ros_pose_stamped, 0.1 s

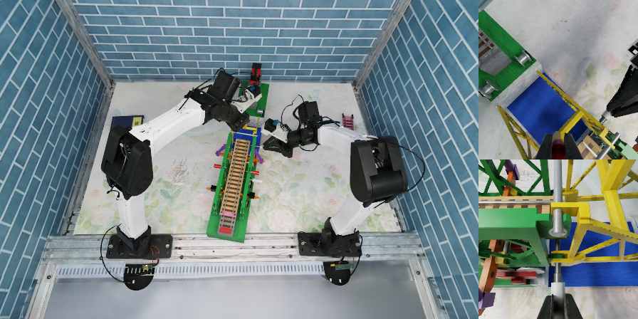R 328 -112 106, 15 77 -62, 98 -19 -1, 11. L 384 -32 188, 37 -54 -76, -83 -56 0, 12. Camera -171 13 890, 49 -3 -87, -1 -100 2
right_pose: {position: {x: 0.3282, y: -0.1116, z: 0.1061}, orientation: {x: -0.695, y: -0.570, z: -0.335, w: 0.281}}
right_gripper: {position: 0.0115}
left_pose: {position: {x: 0.3837, y: -0.0318, z: 0.1881}, orientation: {x: 0.829, y: -0.438, z: 0.306, w: 0.162}}
left_gripper: {position: 0.0121}

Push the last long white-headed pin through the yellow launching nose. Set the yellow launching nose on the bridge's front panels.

right_pose: {position: {x: 0.3296, y: -0.1094, z: 0.1077}, orientation: {x: -0.695, y: -0.569, z: -0.337, w: 0.282}}
right_gripper: {position: 0.0000}
left_pose: {position: {x: 0.3843, y: -0.0323, z: 0.1892}, orientation: {x: 0.828, y: -0.439, z: 0.309, w: 0.162}}
left_gripper: {position: 0.0000}
